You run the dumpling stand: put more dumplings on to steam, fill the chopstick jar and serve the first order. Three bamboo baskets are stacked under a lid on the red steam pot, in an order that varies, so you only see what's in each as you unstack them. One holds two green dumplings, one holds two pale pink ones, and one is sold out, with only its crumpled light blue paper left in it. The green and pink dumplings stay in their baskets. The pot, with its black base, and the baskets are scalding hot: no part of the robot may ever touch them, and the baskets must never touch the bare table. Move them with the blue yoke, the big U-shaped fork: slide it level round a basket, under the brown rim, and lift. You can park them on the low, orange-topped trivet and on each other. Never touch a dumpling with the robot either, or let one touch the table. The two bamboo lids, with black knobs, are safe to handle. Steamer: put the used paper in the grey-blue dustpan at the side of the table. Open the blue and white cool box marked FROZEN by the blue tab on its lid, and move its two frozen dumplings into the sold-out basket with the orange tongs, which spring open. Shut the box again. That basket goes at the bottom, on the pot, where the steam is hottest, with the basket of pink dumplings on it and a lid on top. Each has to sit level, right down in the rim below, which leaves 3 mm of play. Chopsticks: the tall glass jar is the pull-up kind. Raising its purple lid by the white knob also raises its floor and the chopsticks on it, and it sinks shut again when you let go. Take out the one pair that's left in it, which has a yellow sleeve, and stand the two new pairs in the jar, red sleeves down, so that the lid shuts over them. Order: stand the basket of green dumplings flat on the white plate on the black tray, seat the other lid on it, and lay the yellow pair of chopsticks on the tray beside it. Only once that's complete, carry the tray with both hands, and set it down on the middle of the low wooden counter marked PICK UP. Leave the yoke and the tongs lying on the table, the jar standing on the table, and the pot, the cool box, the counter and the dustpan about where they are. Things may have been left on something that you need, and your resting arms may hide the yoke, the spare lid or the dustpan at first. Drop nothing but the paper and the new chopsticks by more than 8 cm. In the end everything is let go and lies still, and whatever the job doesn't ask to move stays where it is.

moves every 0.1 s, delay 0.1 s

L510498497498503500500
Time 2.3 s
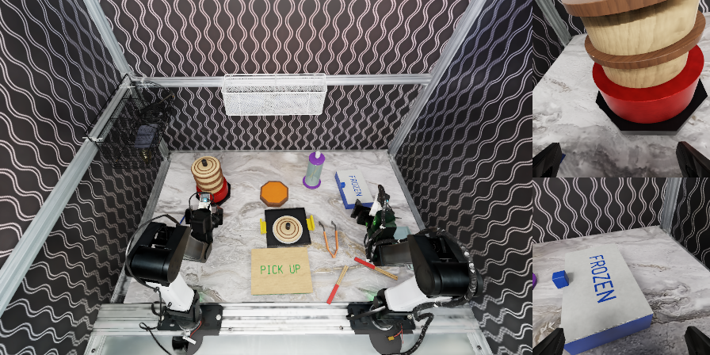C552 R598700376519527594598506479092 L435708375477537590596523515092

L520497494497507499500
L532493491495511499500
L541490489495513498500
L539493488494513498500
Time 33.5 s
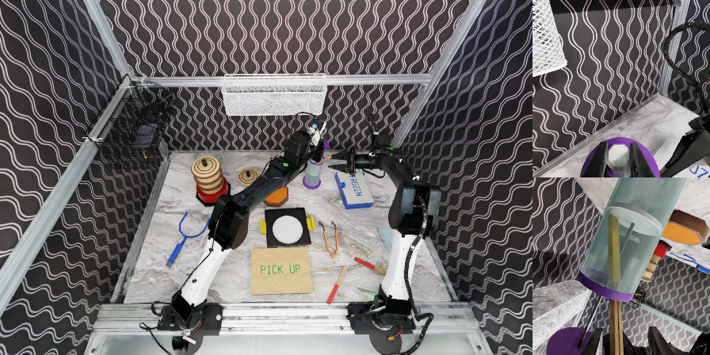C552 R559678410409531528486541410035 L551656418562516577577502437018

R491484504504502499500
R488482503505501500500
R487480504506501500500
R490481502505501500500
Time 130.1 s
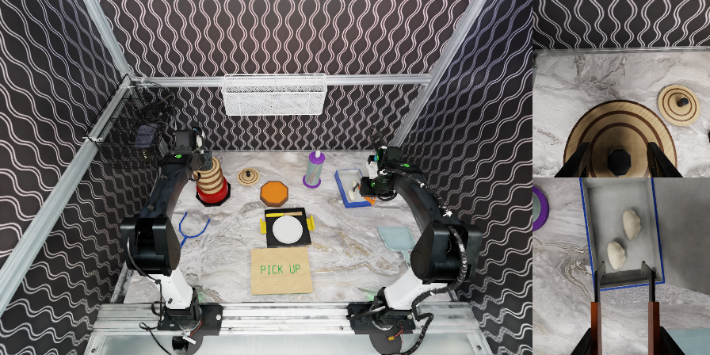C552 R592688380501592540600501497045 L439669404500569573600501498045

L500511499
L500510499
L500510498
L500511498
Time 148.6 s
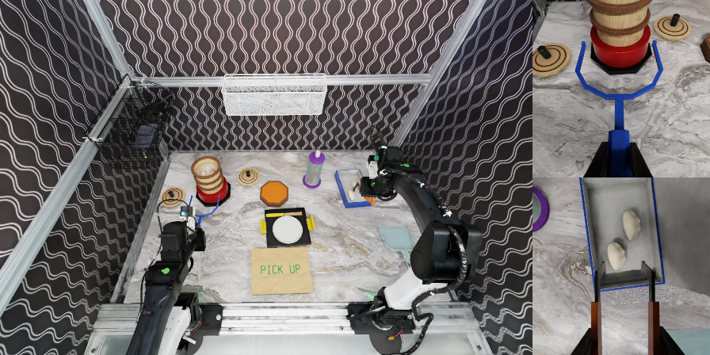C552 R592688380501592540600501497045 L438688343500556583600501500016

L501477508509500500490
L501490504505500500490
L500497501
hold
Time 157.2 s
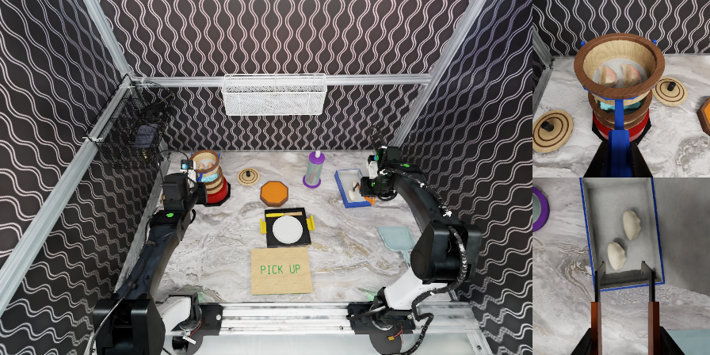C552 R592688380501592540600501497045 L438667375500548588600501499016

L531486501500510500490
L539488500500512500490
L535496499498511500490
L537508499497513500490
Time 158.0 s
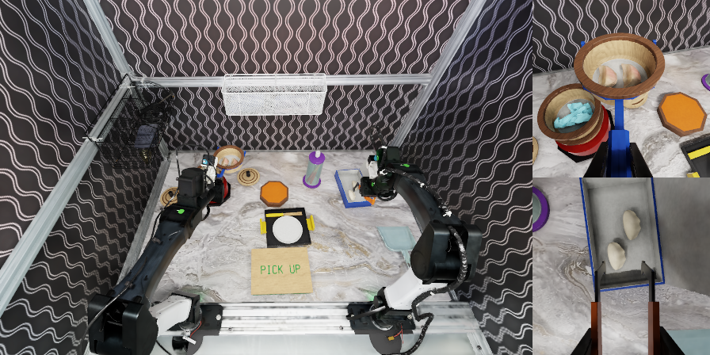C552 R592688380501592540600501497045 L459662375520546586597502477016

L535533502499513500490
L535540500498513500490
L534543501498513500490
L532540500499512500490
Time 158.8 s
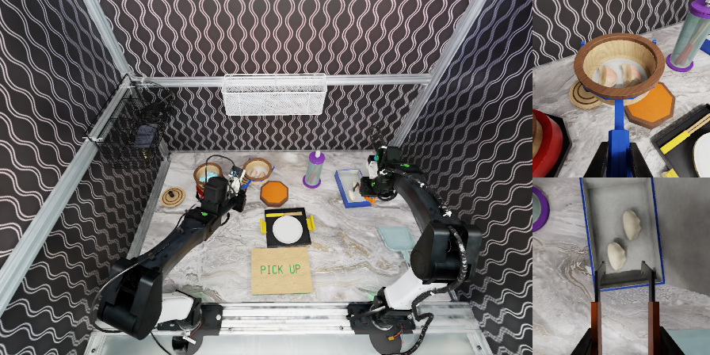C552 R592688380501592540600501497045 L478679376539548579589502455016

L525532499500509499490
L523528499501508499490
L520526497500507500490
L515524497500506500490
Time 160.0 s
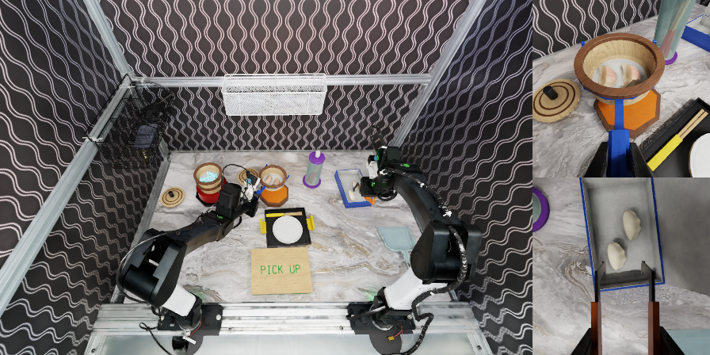C552 R592688380501592540600501497045 L489691378548546575583503445016

L503518492497502501490
L502517493497502501490
L502517493497502501490
L501517493497502501490
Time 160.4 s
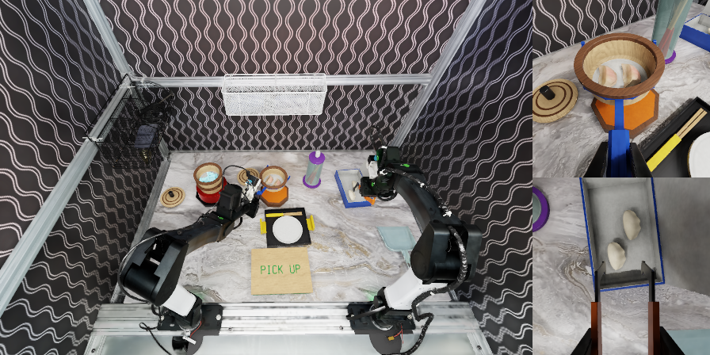C552 R592688380501592540600501497045 L490691378549546574583503444016

L501516493497502501490
L501512495
L501505497
hold
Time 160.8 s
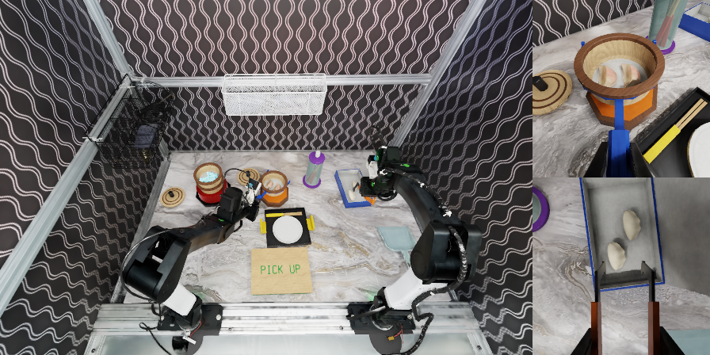C552 R592688380501592540600501497045 L490696376549549572582502443016

hold
hold
hold
hold
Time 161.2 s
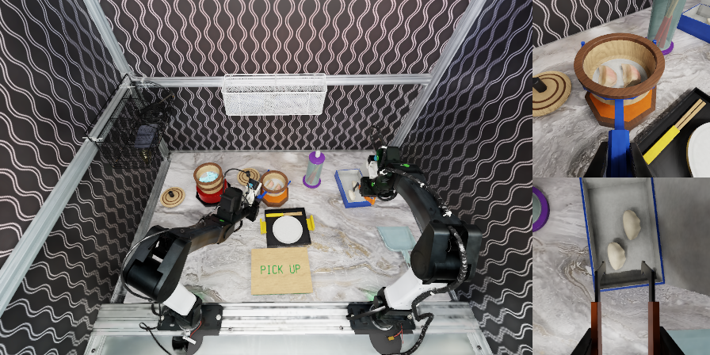C552 R592688380501592540600501497045 L490696376550548572582502443016

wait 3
L500503500
L500506500
L501508500
L501510500
L501511500
L501511501
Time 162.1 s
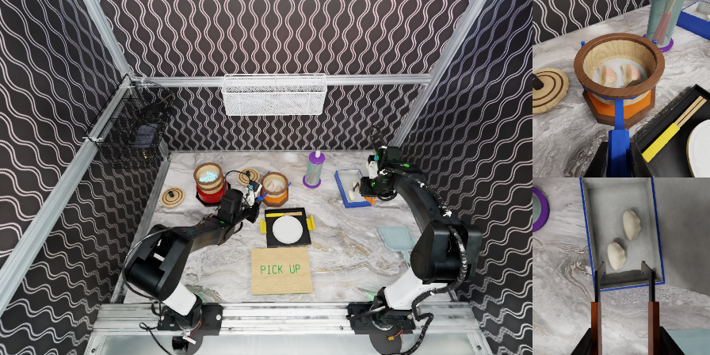C552 R592688380501592540600501497045 L491698375550548572582502442016

L500507502
L500504502
L500501502
L500501502
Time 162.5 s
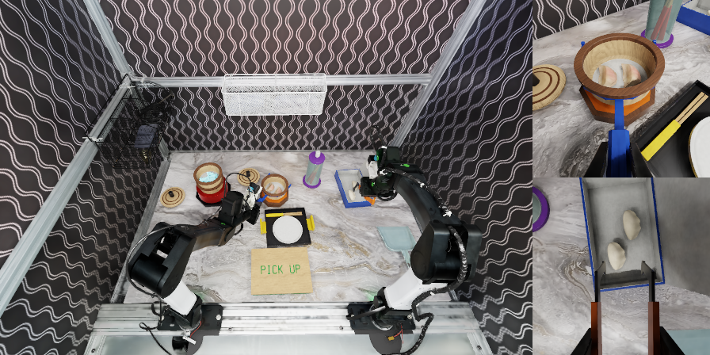C552 R592688380501592540600501497045 L491700375550548572582502442016

L499501502
L499502502
L499505502
L499508502
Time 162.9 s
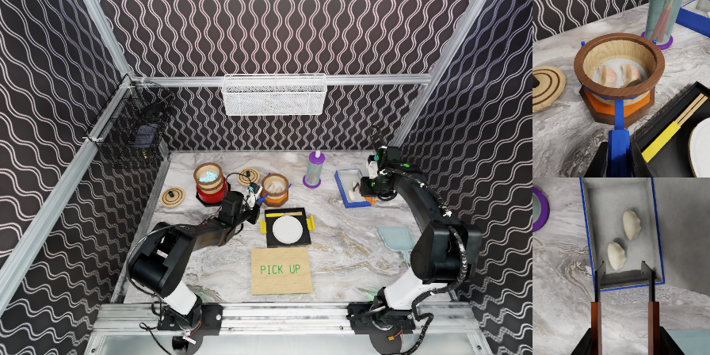C552 R592688380500592540600501497045 L491700375550548572581502442016

L499509501
L498509501
L498508501
L499507502
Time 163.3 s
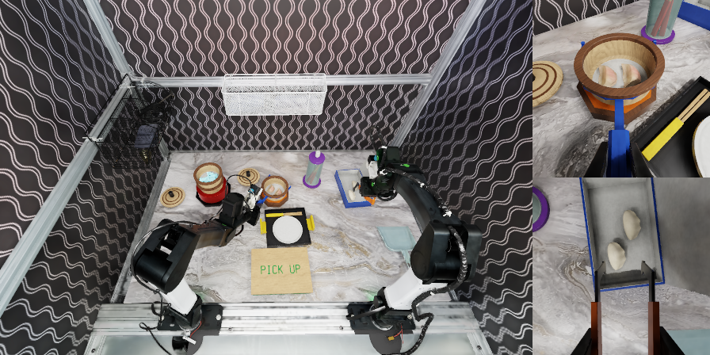C552 R592688380500592540600501497045 L491703375550549571581502442016

L499508501
L498509500
L497512499
L496514498
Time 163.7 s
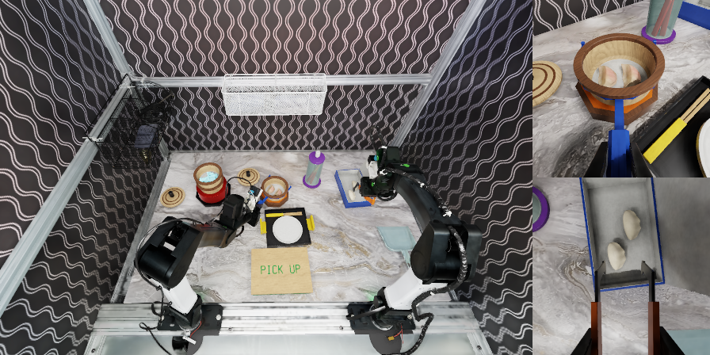C552 R592688380500592540600501497045 L491705376550547572581502442016

L496512498
L497509498
L497505499
L497505499
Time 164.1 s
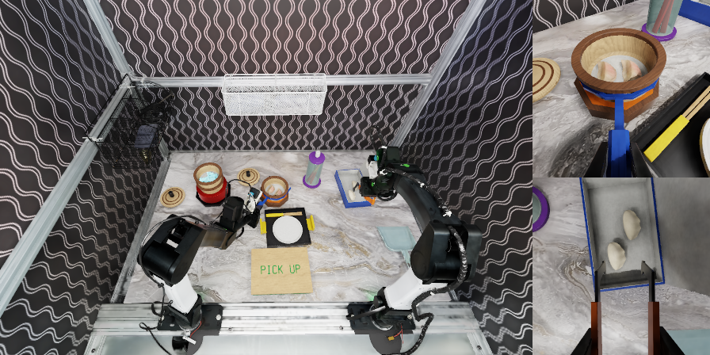C552 R592688380500592540600501497045 L491706376551546573581502442016

L497507498
L497507498
L493499494499500500490
L489491490501501500490
L487490486
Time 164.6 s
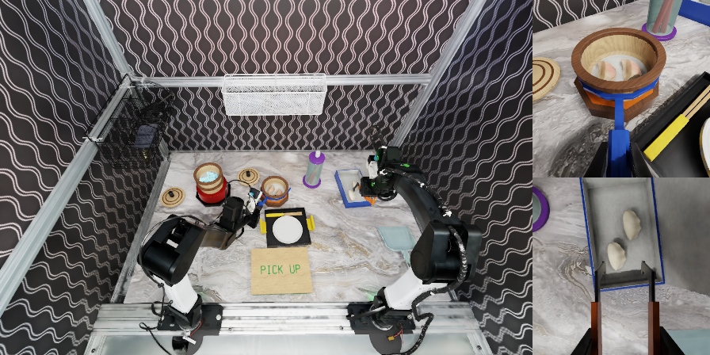C552 R592688380500592540600501497045 L491707375550547572581502442016

L488485486504501499490
L489488486503501499490
L490493485
L489493485
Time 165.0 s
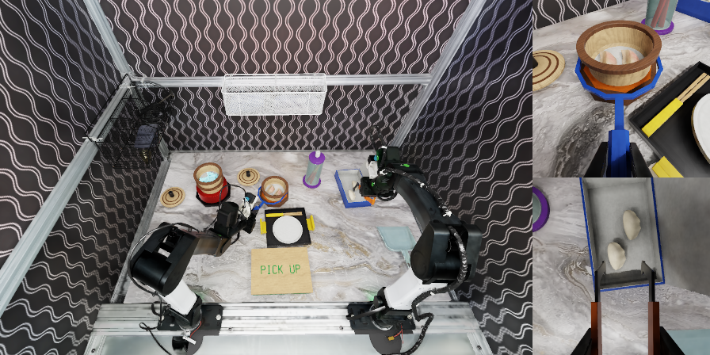C552 R592688380500592540600501497045 L487707369550547573582502442016

L490492486
L489496483500502500490
L488501482498502501490
L487500480
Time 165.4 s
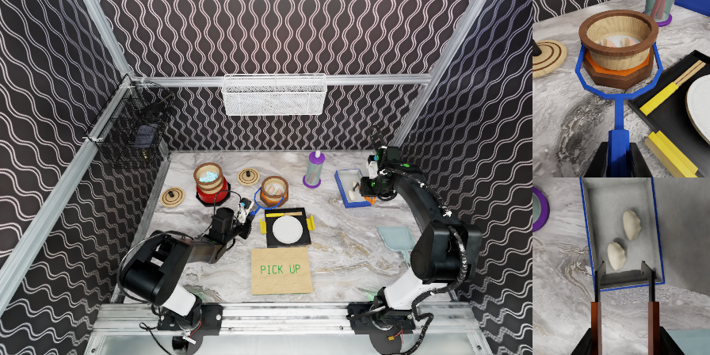C552 R592688380500592540600501497045 L483707364550547572582502442016

L487501480
L490500482
L492500485
L493500487
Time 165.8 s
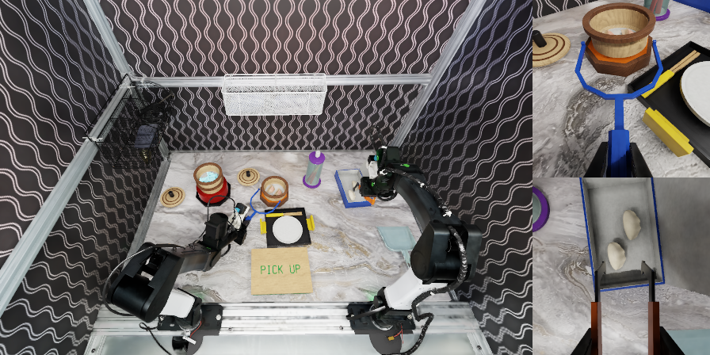C552 R592688380500592540600501497045 L479707359550548572582502442016

L493501488
L493501489
L494500489
L496501491
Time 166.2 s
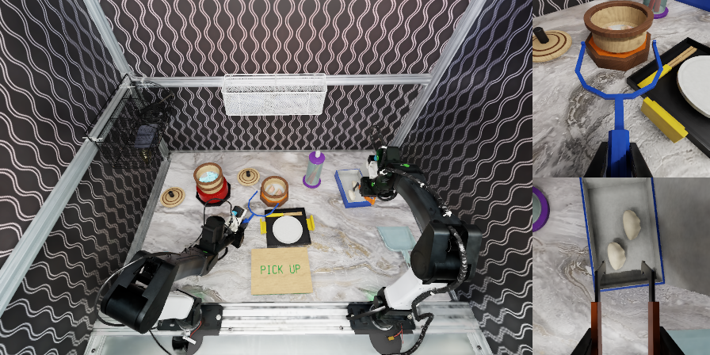C552 R592688380500592540600501497045 L477707356550548572581502442016

L498500495498501500490
L501501499499500499490
L501501500
hold
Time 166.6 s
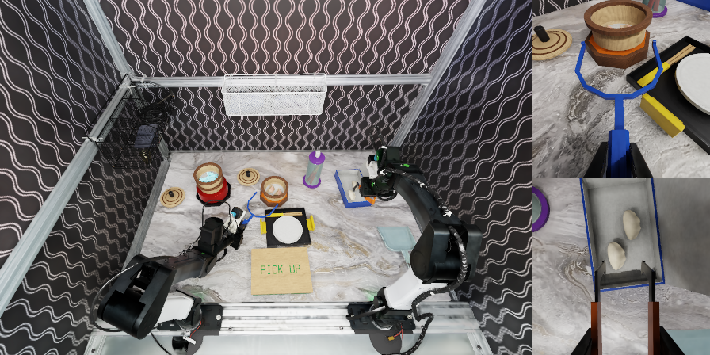C552 R592688380500592540600501497045 L477707355550548572581502442016

hold
hold
hold
L495492494
L491486489
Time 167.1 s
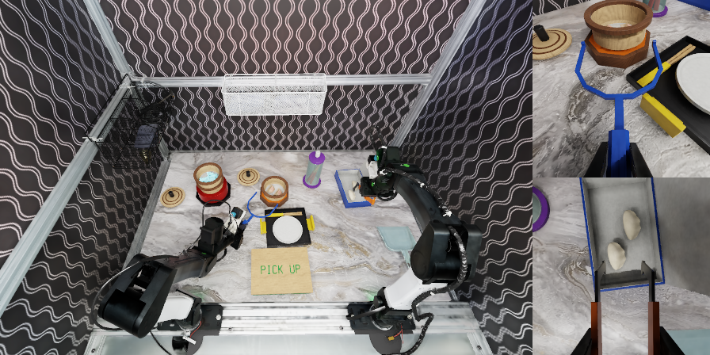C552 R592688380500592540600501497045 L477707355550548572581502442016

L482481479499498500490
L475482472498498501490
L476494470495498502490
L472505468491494503490
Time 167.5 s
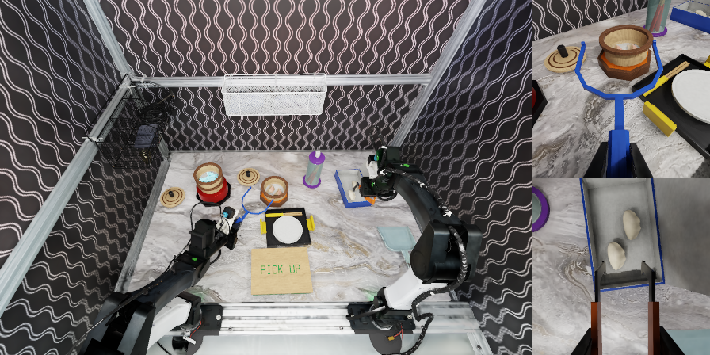C552 R592688380500592540600501497045 L471696351549540577584504445016

L470513465488491503490
L465513463488488503490
L459512467489484503490
L456515470488482503490
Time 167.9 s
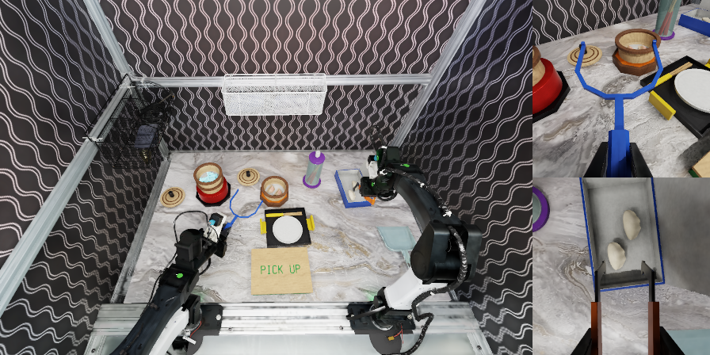C552 R592688380500592540600501497045 L463691343542539582588504453016

L458518473487482502490
L457516480488481502490
L458509487490480501490
L469503492493485500490
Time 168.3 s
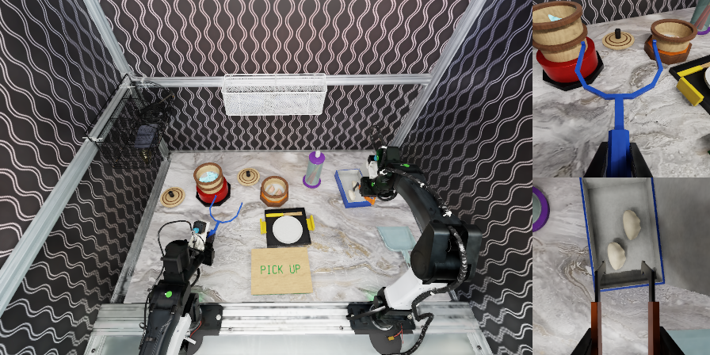C552 R592688380500592540600501497045 L449693337524544587596502473016

L479495502496488500490
L486489510499490500490
L487486515500490500490
L487482517503490501490
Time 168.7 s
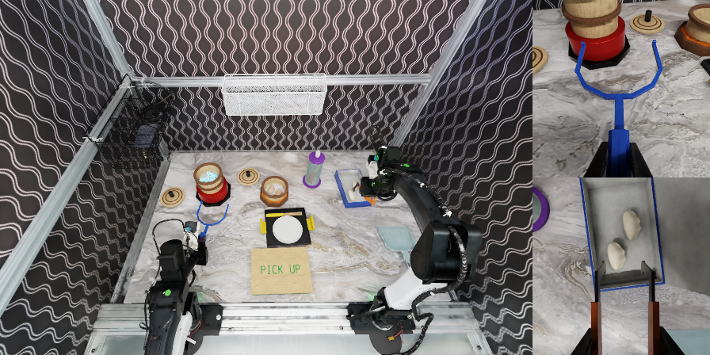C552 R592688380500592540600501497045 L442697337512551585599500486016

L489477518506491501490
L492475518507493501490
L494476517507494501490
L495477516507495501490
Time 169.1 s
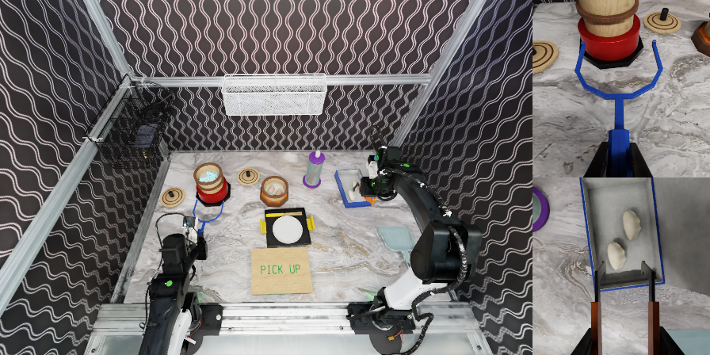C552 R592688380500592540600501497045 L439696341505553585600501493016

L496478515507495501490
L496478515506495501490
L496478513506496501490
L496478510506496500490
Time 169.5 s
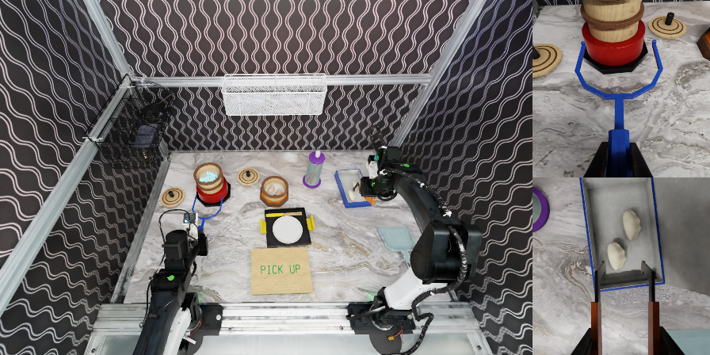C552 R592688380500592540600501497045 L439696344503552585600501496016

L497479508506497500490
L498480506505498500490
L499481506505499501490
L499482505505499501490
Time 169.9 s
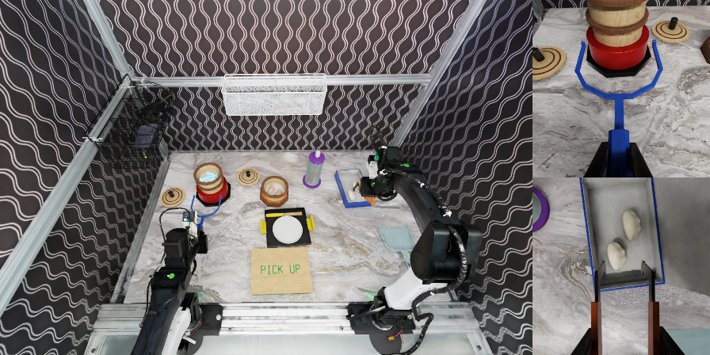C552 R592688380500592540600501497045 L438695345501551586600501498016

L499486504504499501490
L499492502
L499497501
hold
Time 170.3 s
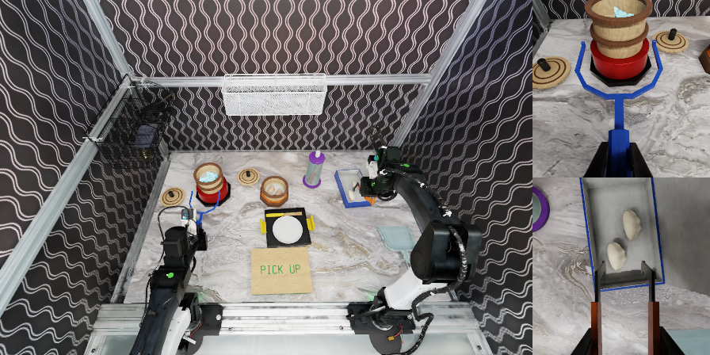C552 R592688380500592540600501497045 L438691346500548588600502499016

hold
hold
L500499503
L501499507
L501499510
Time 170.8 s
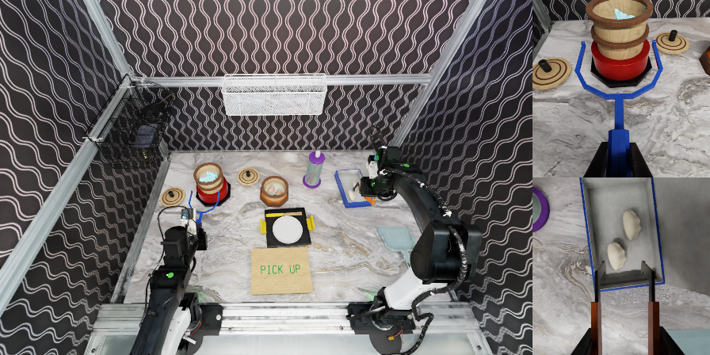C552 R592688380500592540600501497045 L438691346500547588600502499016

L501499511
L500498511
L500496512
L501495512
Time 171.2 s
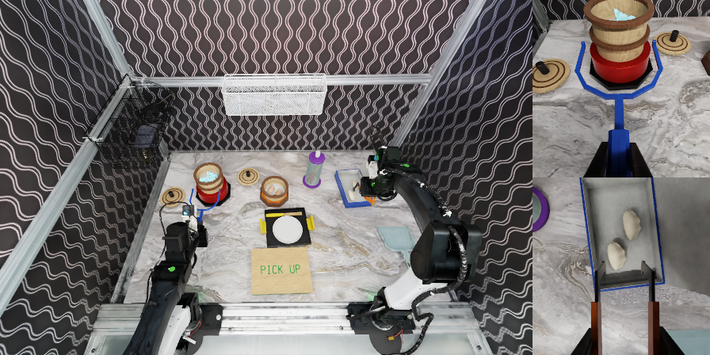C552 R592688380500592540600501497045 L438691349500548588600502499016

L501495512502501500490
L500496508
L500498505
L500498502
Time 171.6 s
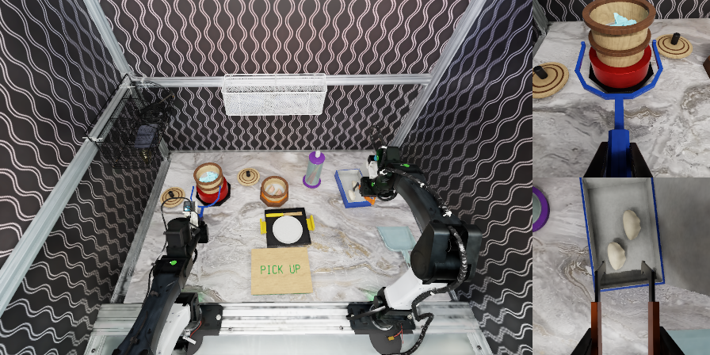C552 R592688380500592540600501497045 L438691352500548588600502499016

hold
hold
hold
L501499504
L501498508501501500490
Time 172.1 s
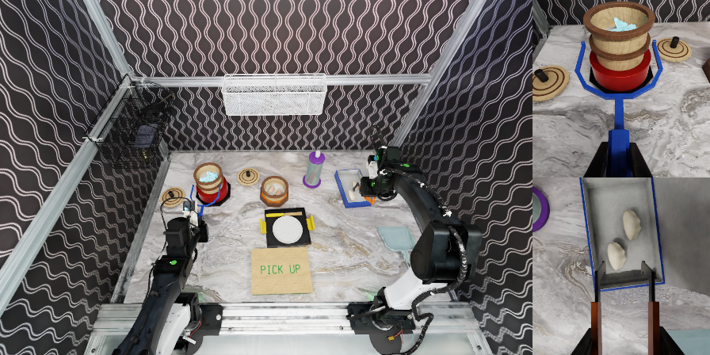C552 R592688380500592540600501497045 L438690353500547588600502499016

L501497510
L501497510
L500498509
L500495510
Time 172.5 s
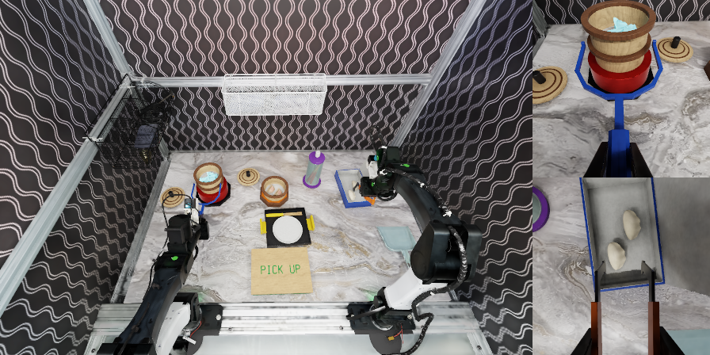C552 R592688380500592540600501497045 L438691355500548588600502499016

L501495511
L501497510
L501497512
L501497513
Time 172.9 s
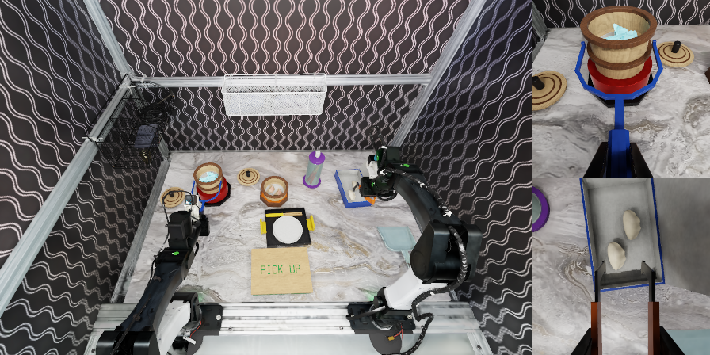C552 R592688380500592540600501497045 L438690359500547588600502499016

L501497516
L501497517
L501498517
L501498517
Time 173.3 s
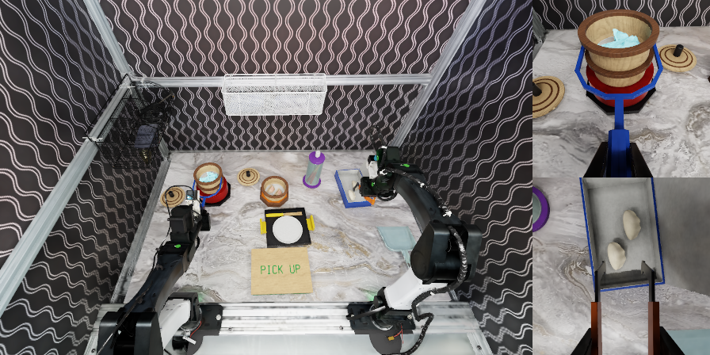C552 R592688380500592540600501497045 L438690363500548588600502499016

L501498517
L501498517
L500498517
L500498517
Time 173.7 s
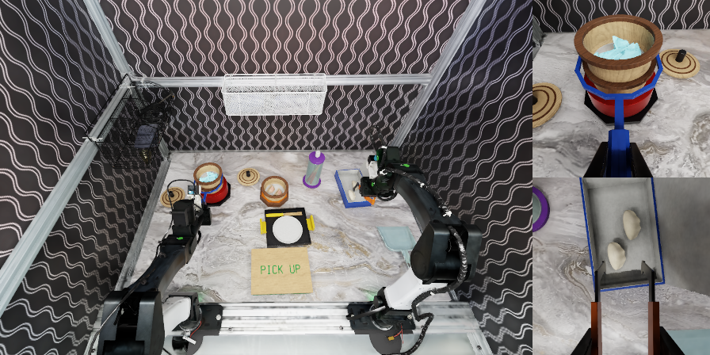C552 R592688380500592540600501497045 L438690369500547588600502499016

L499498517
L499499517500500500490
L500499510
L501499504
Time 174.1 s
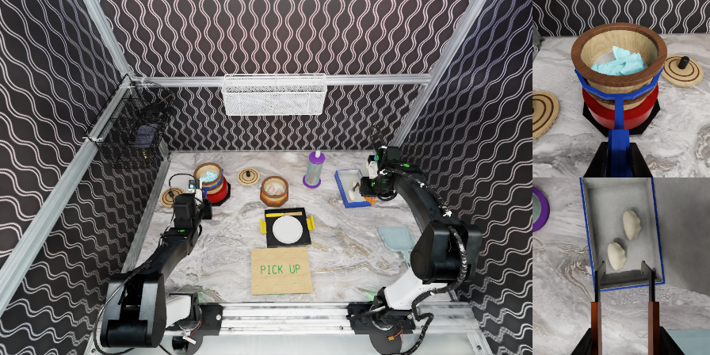C552 R592688380500592540600501497045 L438690374500547588600502499016

L501498496498500500490
L500496493496500500490
L500492493496500500490
L500488493496500500490
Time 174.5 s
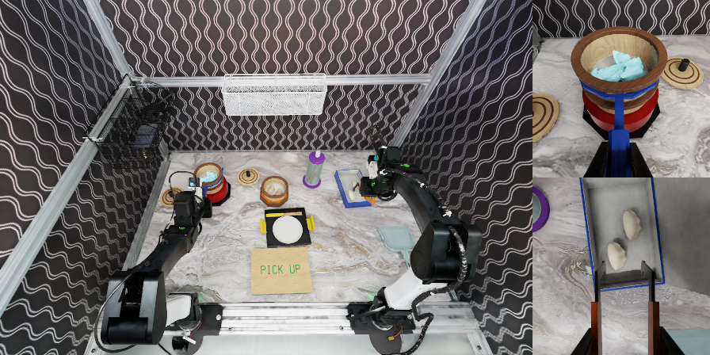C552 R592688380500592540600501497045 L438688375500547588600502499016

L500486493496500500490
L500485492496500500490
L500480493497500500490
L501477494
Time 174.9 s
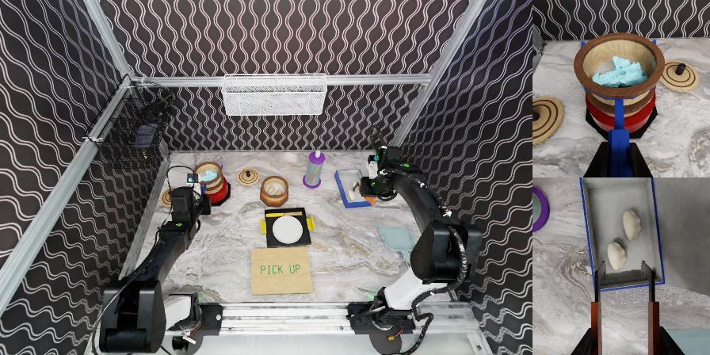C552 R592688380500592540600501497045 L438683374500549587600502499016

L501481498500500500490
L500488500501500500490
L500496499
L500499498
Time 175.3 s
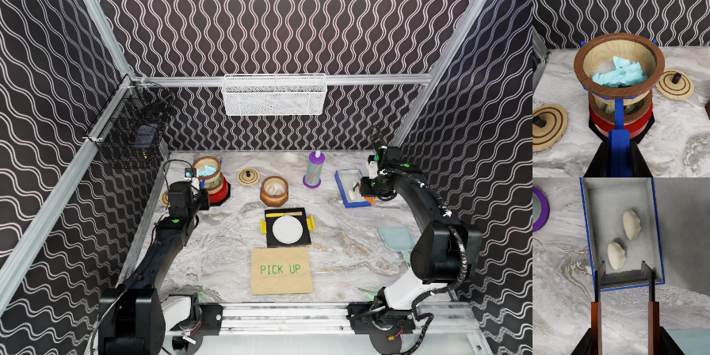C552 R592688380500592540600501497045 L438677375500547588600502499016

L500499498
L500499498
L500499498
L500499498
L500498498
L500498499
L500497499
